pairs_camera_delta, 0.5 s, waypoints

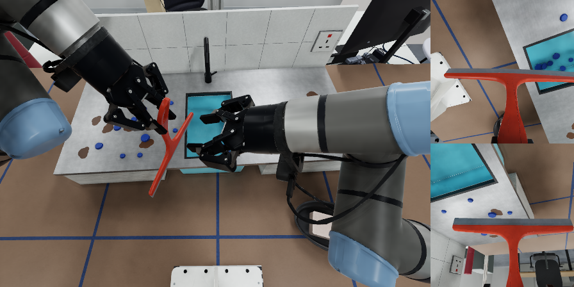R -32 -20 385, -80 1 59, -32 83 -45, 65. L -99 -42 389, 51 57 64, 35 -82 46, 35. Camera 700, -1 -49 -87

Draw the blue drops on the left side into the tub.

R: position x=-1 y=+0 z=-1 rotation rx=-0.2 ry=-0.1 rz=+0.1 grip=+1 | L: position x=-70 y=-68 z=+84 rotation rx=+3.6 ry=-7.2 rz=+1.3 grip=-35
